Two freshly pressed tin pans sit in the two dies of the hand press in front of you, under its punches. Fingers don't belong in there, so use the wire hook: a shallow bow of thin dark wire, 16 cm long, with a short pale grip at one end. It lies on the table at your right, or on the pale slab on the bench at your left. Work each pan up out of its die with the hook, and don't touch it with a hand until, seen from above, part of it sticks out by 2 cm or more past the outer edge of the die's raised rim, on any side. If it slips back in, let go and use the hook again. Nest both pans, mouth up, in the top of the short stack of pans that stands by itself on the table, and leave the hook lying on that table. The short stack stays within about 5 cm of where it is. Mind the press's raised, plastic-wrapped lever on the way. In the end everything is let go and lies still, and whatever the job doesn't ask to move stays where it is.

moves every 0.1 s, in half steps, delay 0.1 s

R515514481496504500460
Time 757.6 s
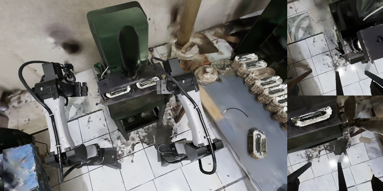C562 R531668351497589545600502502092 L419666350499587550600499503092

R531530464490506498460
R555550435482512500463
R569556415480518501481
R577572402478524504491
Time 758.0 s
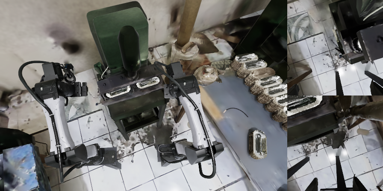C562 R537676345502593536600499496039 L419666350499587550600499503092

R577584402477526507500
R582598413479534512500
R584604425483540515500
R594596460493546517500
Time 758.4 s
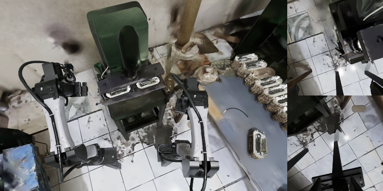C562 R553692328505598520596500474035 L419666350499587550600499503092

R605588486501548515500
R622568513507544510500
R631558527507540505500
R641544537509534500500
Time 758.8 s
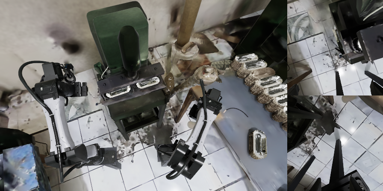C562 R573707326506598518582505443035 L419666350499587550600499503092

R642540539510530497500
R647532546510524493500
R654522555512522488500
R657520565512518483500
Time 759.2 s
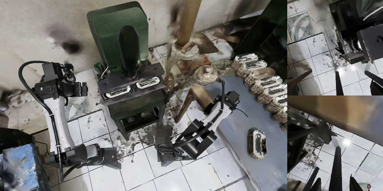C562 R597717331510598518569506428035 L419666350499587550600499503092

R655526566507518483500
R645534567505516482500
R639538570505516482500
R611532559503514483500
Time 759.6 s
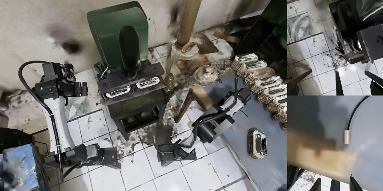C562 R620726343517596521565505424035 L419666350499587550600499503092

R594526550502512486500
R562506532501510488500
R544490521504508489500
R529480514504506489500
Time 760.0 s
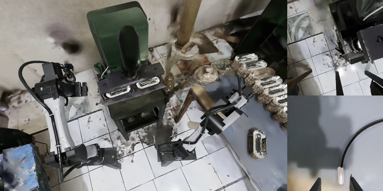C562 R630733349521596519562502422035 L419666350499587550600499503092

R527478514505504491500
R527478514505504491500
R527478514505504491500
R519484511504504494500
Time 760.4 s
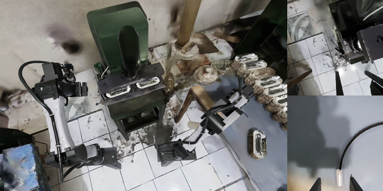C562 R632732350523595519561502421035 L419666350499587550600499503092

R512494505
R505498502
hold
hold
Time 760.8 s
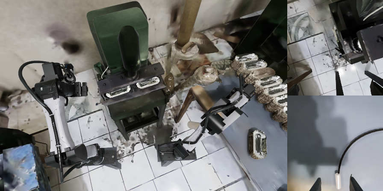C562 R633731351525595520560501420035 L419666350499587550600499503092

hold
R494504492500494500500
R488510484500490500500
R476520474500484500500
R465530461497480504500
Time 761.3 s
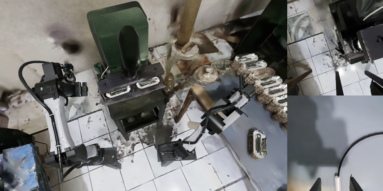C562 R634731351527594521561501421035 L419666350499587550600499503092

R467516465497482504500
R476504478502484499500
R481502489505488497500
R480504487504490500500
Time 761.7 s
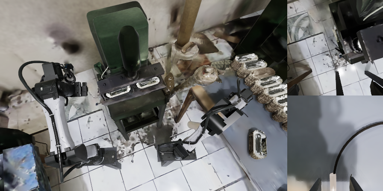C562 R632737347525595520565499424035 L419666350499587550600499503092

R480506487504492503500
R483506488504494503500
R483506488502494504500
R481510489502496504500
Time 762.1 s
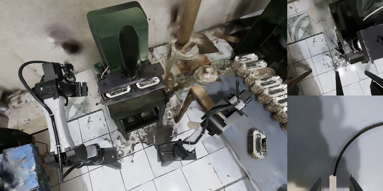C562 R632738347525594521567499425035 L419666350499587550600499503092

R481514489
R480518487500496504500
R478518486500496504500
R480516487501496506500
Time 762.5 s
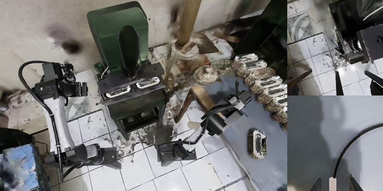C562 R632739347526594522567499426035 L419666350499587550600499503092

R478514486499496507500
R477514485499496507500
R478514486499496507500
R477514485499496507500
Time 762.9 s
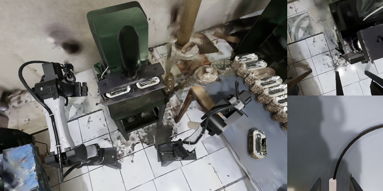C562 R632739348527594523567499426035 L419666350499587550600499503092

R478514486497496508500
R478514486496496506500
R483514488496496506500
R483514488496498506500
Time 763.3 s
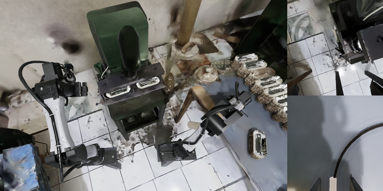C562 R632739347526593524567500426035 L419666350499587550600499503092

R484514490496498506500
R486512489496498504500
R489512492
R490510494
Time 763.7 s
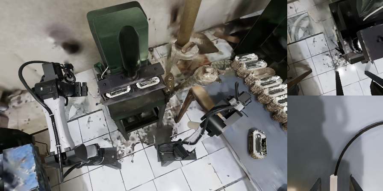C562 R631739347526593525568501427035 L419666350499587550600499503092

R493512495
R493510495
R493510495
R493510495
R493512495
R493510495
R493510495
R493510495
R493510495
R493508495497500504465
R493508495496500504465
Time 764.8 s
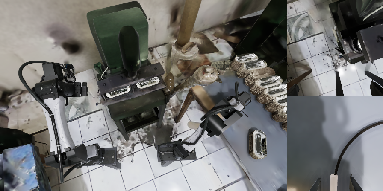C562 R631739347525593525569501427023 L419666350499587550600499503092

R497508495495502503489
R500500500500500500492
R500500500500500500492
R500500500500500500492
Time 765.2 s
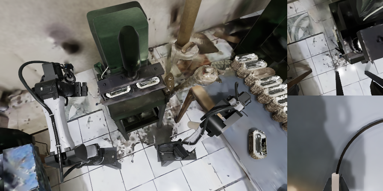C562 R630739347524593526569503428009 L419666350499587550600499503092

hold
R499484498 L500502496501492493500
R500470500 L502504490502484486500
R495444498 L505506482505472473500
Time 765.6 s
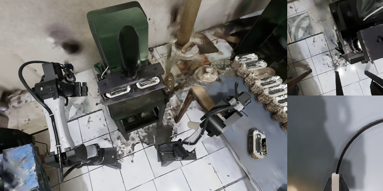C562 R629739347523594526569503428009 L419667349499587549600499505092

R497420504 L506504475511462463500
R471412505510498493492 L510498471514454455500
R448408508516496488492 L515496468515450450500
R409424505522492487492 L517498471516446446500
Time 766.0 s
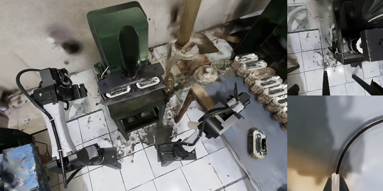C562 R621736341516597520570504428009 L418668345502586552596484524092

R374446506524486490492 L515500472515446444500
R359466514528482493492 L515500472514446442500
R361472522532480493492 L516502474514446442500
R359476531538474495492 L519502475514446442500
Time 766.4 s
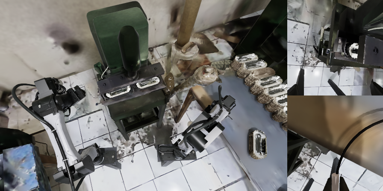C562 R597733337514595527577507436009 L418669340506581558578460548092

R358480537541470498492 L518500473514446442500
R352478544546462502492 L516500474514446442500
R350476549547458506492 L514500475514448442500
R346466554550452511492 L516502479515450444500
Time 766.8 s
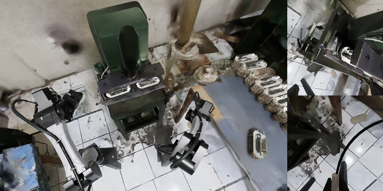C562 R571736338506590544589515457009 L418671335508575565548440564092

R341460554550448515492 L516500479516452446500
R336448547548444521492 L516500483513460454500
R333442540545442524492 L512498488512468461500
R333430527543442528492 L511496495509482473500
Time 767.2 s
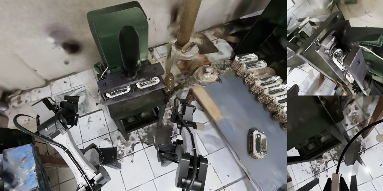C562 R544735342483578560596526493009 L419671331506569572517428567092

R331424514540440532492 L507498501506490481500
R332416498536440533492 L508496503505498488500
R332414485533438535492 L508496503505500493500
R336410467528440535492 L506496504504500496500
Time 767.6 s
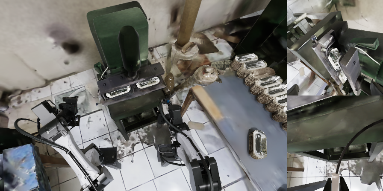C562 R517728343451562561587535534009 L420671331507567574507426567092

R341410454524440535492 L505496502
R354416452519444533492 L505498502
R366420455515448530492 L504498500
R395432491512464523492
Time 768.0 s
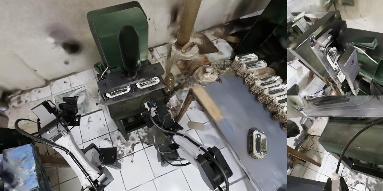C562 R493720335425547545564540565009 L420671331508566575505425566092

R415432531511476522492
R433430567512488519492
R439428579513492518492
R452432575513494518492
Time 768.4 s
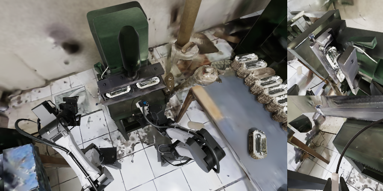C562 R483721336418545535554544572009 L420671331509566575505425565092

R459432571515496517492
R469434555516498514492
R473434540516498514492
R479434539517502512492
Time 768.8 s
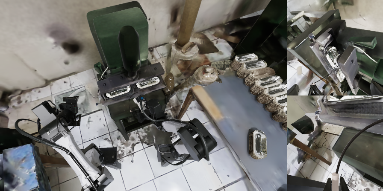C562 R479720341416544532552546573009 L420671331509566575505424565092

R480436541517502512492
R480434541517502512492
R480436541517502512492
R483442537517504512492
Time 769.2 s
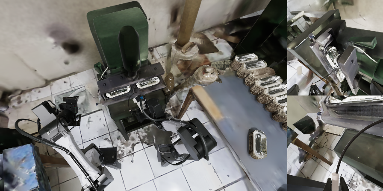C562 R478719342415542531549546574009 L420671331509566575505424565092

R491458531512506507492
R499480521505506502492
R499496503
R499502494
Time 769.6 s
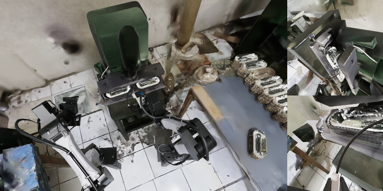C562 R477712347414537536550542575009 L420671331509566575505424565092

R498502492
R498502492
R499500494
R497500495
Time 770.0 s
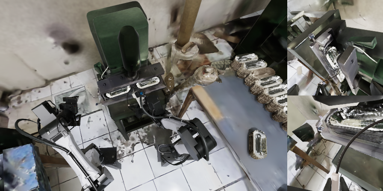C562 R477712347415537536551543575009 L420671331509566575505424565092

R497498495
R497498495
R497498495
R498498496
R500496504497494499492
R502496513494490496492
R501494524496488496492
R499500530497486495492
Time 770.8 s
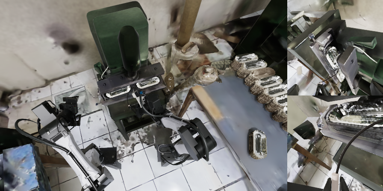C562 R477712347415540533550545574009 L420671331509566575505424565092

R500520522498488496492
R501530515501490497492
R507528514502494499492
R513522518
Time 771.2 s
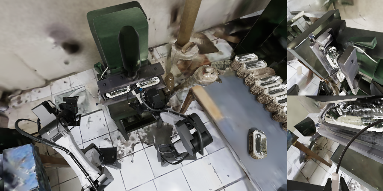C562 R477714351414543528547545575009 L420671331509566575505424565092

R525516519
R534514519
R539510512
R540504505
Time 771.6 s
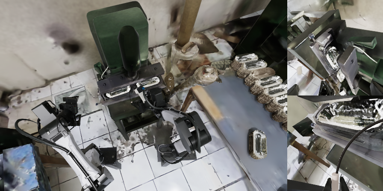C562 R482716354414543529548545575009 L420671331509566575505424565092

R538496497503494501492
R539486492505494502492
R537476484508494503492
R536476478508494503492
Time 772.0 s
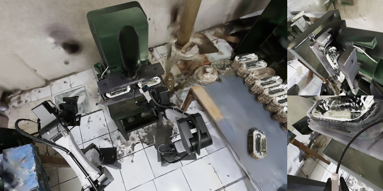C562 R489716354415544528549547574009 L420671331509566575505424565092

R534478474507494501492
R534484470504494500492
R531492467504494500492
R528498466505496502492
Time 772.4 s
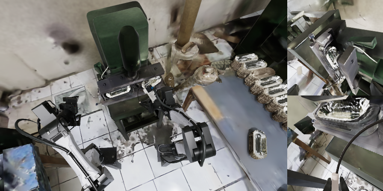C562 R494711351414543528548546575009 L420671331509566575505424565092

R515508463
R506520459
R492526448
R485528438496496500492
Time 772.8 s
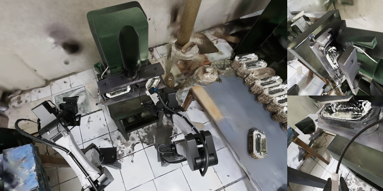C562 R497709347414541530547543577009 L420671331509566575505425565092

R485524447
R488522457493502499492
R491520464492504497492
R492520466492504497492
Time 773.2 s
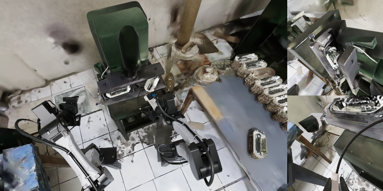C562 R494710339413540528545543578009 L420671331508566575505425565092

R495520471494504496492
R497526472491504495492
R501528479491504495492
R502526481491504495492
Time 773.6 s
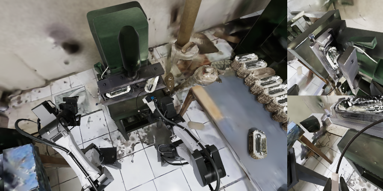C562 R492709336413539528545543579009 L420671331508566575505425565092

R501526479491504495492
R499522476491502495492
R500524478491502495492
R501526484491502495492
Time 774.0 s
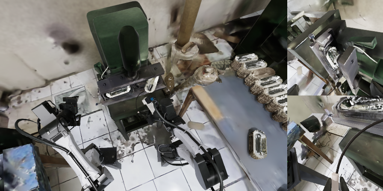C562 R492708334413540528545543578009 L420671331508566575505425565092

R503528487494504496492
R504530489491502495492
R505528491494502496492
R503526492494502496492
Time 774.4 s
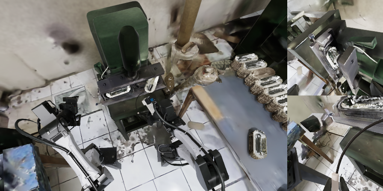C562 R491708333413540528545543578009 L420671331508566575505425565092

R503526492494502496492
R502520495
R502512499
R500506500
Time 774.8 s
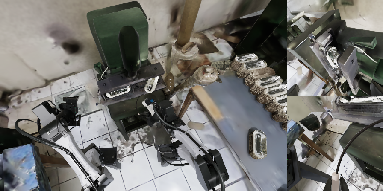C562 R492711332414542528546544577009 L420671331508566575505425565092

R500504500
hold
hold
hold
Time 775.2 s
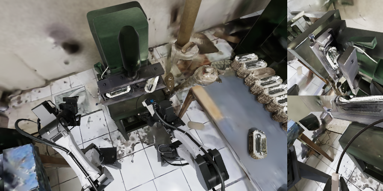C562 R492711332414542528547545576009 L420671331508566575505425565092

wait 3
R480498492
R462498485
R441500480
R433504482494506496492
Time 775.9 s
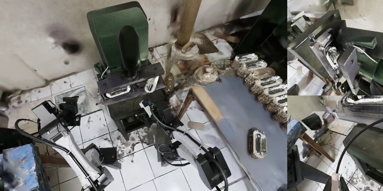C562 R487710330412541526543543579009 L420671331508566575505425565092

R432506484493512495492
R431500492494514496492
R428488500497516499492
R421478503501516502492
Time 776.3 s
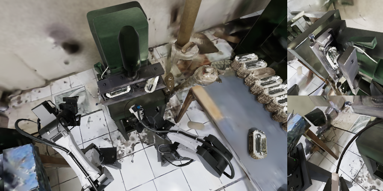C562 R475714322413545521542545579009 L420671331508566575505425565092

R439468512504516504492
R436466511504516504492
R428466507504514504492
R412464499503512505492
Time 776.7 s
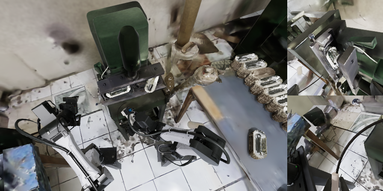C562 R464715319414546523544544578009 L420671331508566575505425565092

R434464506503512505492
R434464506504512507492
R423464502504510507492
R409464496504508507492
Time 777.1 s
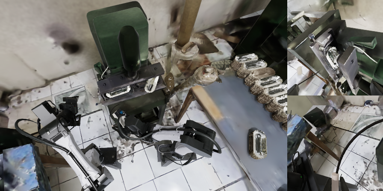C562 R453714316415547524546544577009 L420671331508566575505425565092

R432466502504508507492
R431466523504510507492
R423466538504510507492
R430468535504506507492
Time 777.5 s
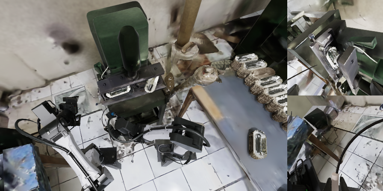C562 R443713315415547525547544577009 L420671331508566575505425565092

R447470551504504507492
R457470570504504507492
R458472587504502507492
R463478592504500504492
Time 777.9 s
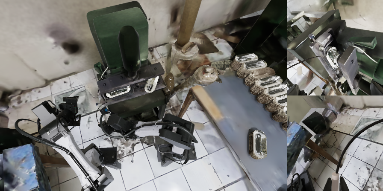C562 R435713322416547527549544575009 L420671331508566575505425565092

R468488576504498504492
R472496561504496504492
R482504540504494504492
R488512530504496503492
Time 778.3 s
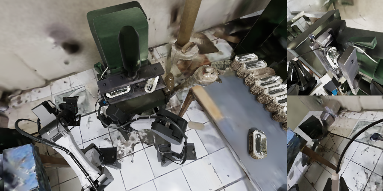C562 R431714333416545529549544575009 L420671331508566575505425565092

R497516526
R503518528
R517516530
R528514529
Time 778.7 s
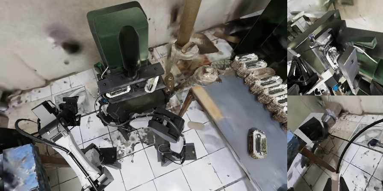C562 R431715336414543528547543577009 L420671331508566575505425565092

R541512524
R548510516
R550494507
R547476497
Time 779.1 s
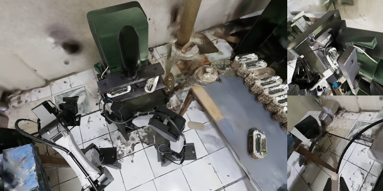C562 R436719339416546529549543576009 L420671331508566575505425565092

R544466490500496504492
R541460489503498505492
R539458488503498505492
R539460488
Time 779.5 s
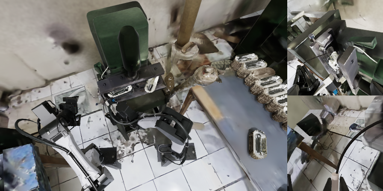C562 R443717336415546527548545575009 L420671331508566575505425565092

R538464486
R538466486
R536472482
R535478481
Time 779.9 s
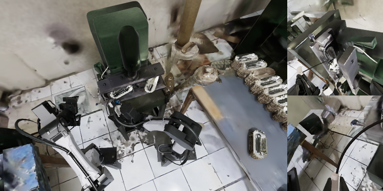C562 R449714332415545526547545576009 L420671331508566575505425565092

R522484480
R508488485
R487492473
R475492468
